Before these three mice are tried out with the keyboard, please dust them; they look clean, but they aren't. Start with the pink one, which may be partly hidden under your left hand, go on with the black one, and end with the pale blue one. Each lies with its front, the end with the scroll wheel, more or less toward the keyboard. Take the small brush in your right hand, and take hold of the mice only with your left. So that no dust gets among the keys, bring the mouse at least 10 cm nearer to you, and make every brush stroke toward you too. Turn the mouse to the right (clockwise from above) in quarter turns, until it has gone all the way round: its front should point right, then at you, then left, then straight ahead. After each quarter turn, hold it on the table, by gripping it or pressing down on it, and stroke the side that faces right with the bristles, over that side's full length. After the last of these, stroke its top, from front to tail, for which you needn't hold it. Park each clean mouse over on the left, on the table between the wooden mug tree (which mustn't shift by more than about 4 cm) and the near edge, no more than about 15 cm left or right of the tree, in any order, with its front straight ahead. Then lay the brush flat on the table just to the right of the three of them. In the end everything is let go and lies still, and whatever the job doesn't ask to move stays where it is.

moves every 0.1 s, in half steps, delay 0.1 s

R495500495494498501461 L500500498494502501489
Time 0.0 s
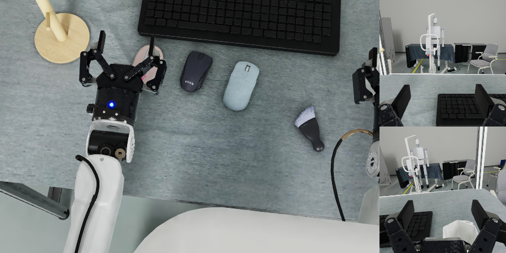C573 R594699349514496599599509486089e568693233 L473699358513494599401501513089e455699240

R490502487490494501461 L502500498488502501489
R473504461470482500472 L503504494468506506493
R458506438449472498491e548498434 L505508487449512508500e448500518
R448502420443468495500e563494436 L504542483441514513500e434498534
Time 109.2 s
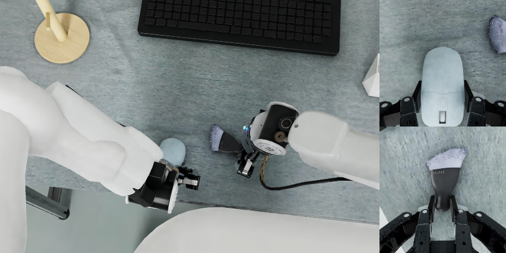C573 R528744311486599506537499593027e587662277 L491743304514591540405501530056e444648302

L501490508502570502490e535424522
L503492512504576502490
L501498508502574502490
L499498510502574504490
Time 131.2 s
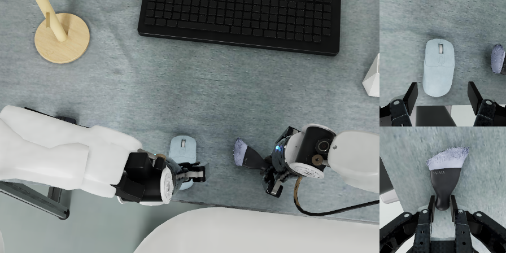C573 R539741302481598508538499593027e601656274 L496732301514592536401515502072e430659294

L510530535516506532500e600476524
L503550526510502517500
L504558514504502503500
L498546502e528500501
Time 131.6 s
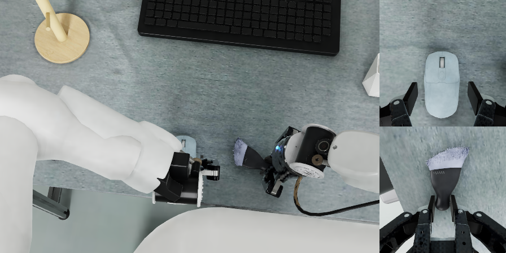C573 R539741302481598508538499593027e601656274 L497741307503590543400501505072e447654300

L498526498e531486506
L501506506502502502460
L498502502500500502460
L500500500500500500460
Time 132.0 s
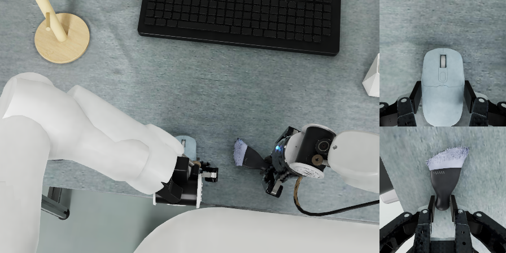C573 R539741302481598508538499593027e601656274 L497744307503590542400501505055e450654300

L500500500500500500460
L500500500500500500460
L500500500500500500460
L496494500
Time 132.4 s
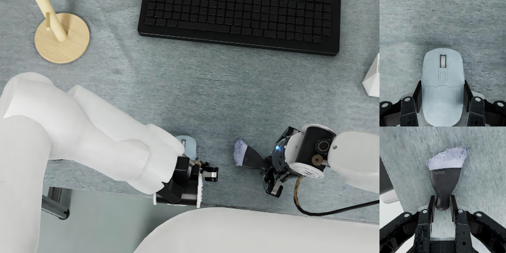C573 R539741302481598508538499593027e601656274 L497744307503590542400501505055e450654300

L492488501
L459484511
L430484518500502500490e462448519
L396492526500504502490e442440517
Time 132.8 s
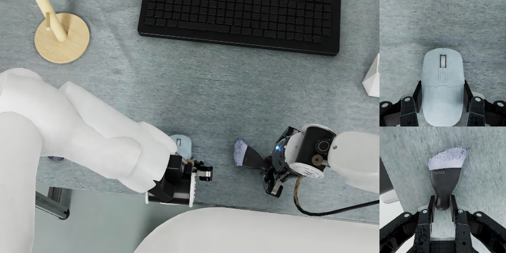C573 R539741302481598508538499593027e601656274 L490742307504591541400502506055e444649301

L383492534502504502490
L375498529500502502490
L375498529
L392502525502502502490
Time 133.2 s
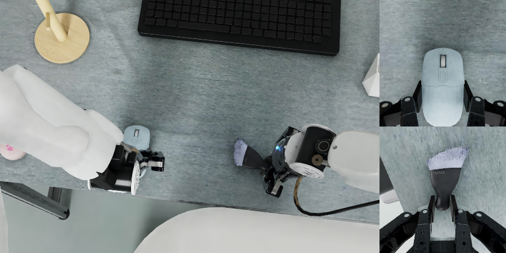C573 R539741302481598508538499593027e601656274 L467742313505591541401501510055e431640302

L410508521
L449510512
L475508507e479506490
L494508503e487510493
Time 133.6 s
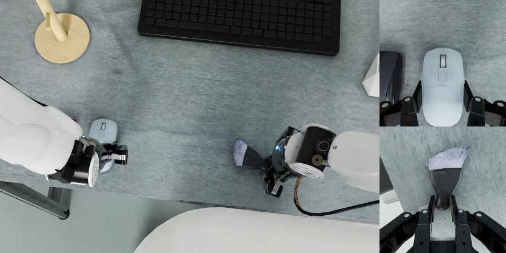C573 R539741302481598508538499593027e601656274 L456743316505590542401500512055e422638300

L494508499
hold
hold
L500502500500500500515
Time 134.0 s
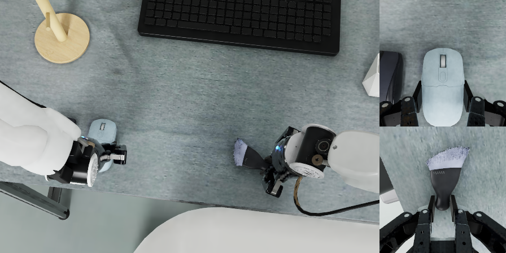C573 R539741302481598508538499593027e601656274 L455744316505591542401500511055e421639300

L500502500500500500515
L500502500500500500513
L500500500
hold
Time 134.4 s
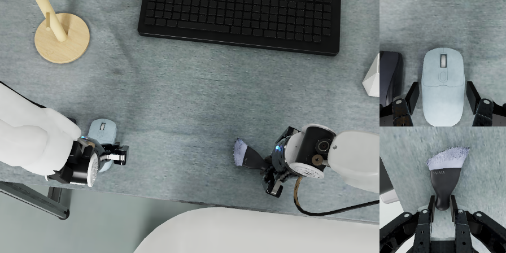C573 R539741302481598508538499593027e601656274 L455744316505590542401500511069e421639300

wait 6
L500490500
L500482500
R490500501 L498448502
R482500502 L498416502
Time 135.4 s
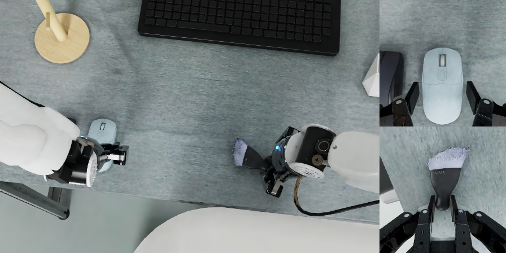C573 R539741302481598508538499593027e600656274 L455741315505591542401500511069e420636299

R444500501500498502490 L498400500
R411500500500496504490 L499400490
R383498500501492506490 L497432474e466458484
R375498503501494506490 L495462462e474486487
